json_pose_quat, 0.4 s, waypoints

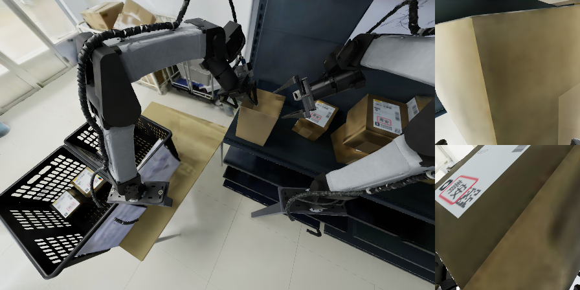R 277 -188 193, 1 81 -58, -68 -42 -61, 87. L 288 -70 180, -16 -59 -79, -42 -68 60, 84. Camera -84 -4 552, 48 5 -88, 5 -100 -3
{"right": {"position": [0.277, -0.188, 0.193], "rotation": [0.429, -0.827, 0.325, 0.161], "gripper": 0.087}, "left": {"position": [0.288, -0.070, 0.180], "rotation": [0.325, 0.917, -0.230, -0.007], "gripper": 0.084}}

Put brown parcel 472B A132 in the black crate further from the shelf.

{"right": {"position": [0.288, -0.163, 0.205], "rotation": [0.461, -0.815, 0.303, 0.175]}, "left": {"position": [0.273, -0.112, 0.201], "rotation": [0.366, 0.911, -0.188, 0.026]}}
